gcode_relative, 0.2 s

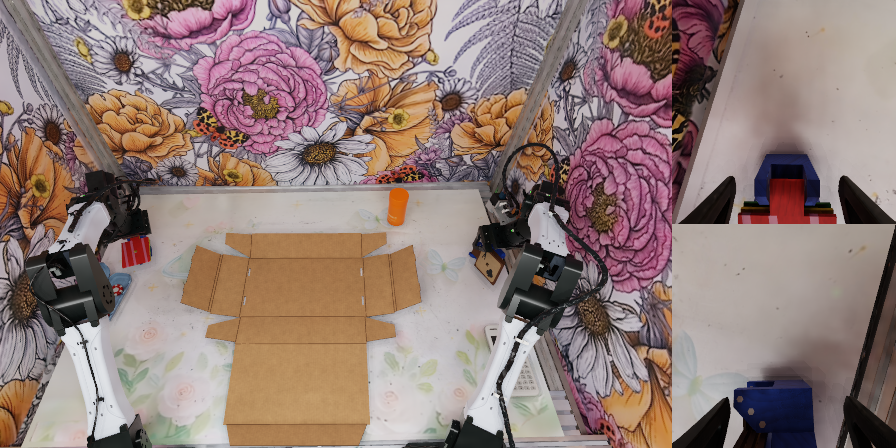R 497 -487 52, 35 26 -90, 20 -96 -19, 82. L 553 478 55, 42 14 -90, 30 -95 -1, 72. Camera -119 -69 897, 63 -1 -77, -2 -100 0

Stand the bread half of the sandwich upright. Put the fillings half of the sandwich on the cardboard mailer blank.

T1 G91 G1 X3.5 Y1.0 Z-5.4 A0.2 B0.5 C0.6 S80.6
T2 G91 G1 X3.0 Y1.1 Z-4.9 A-0.1 B0.2 C-0.1 S70.6
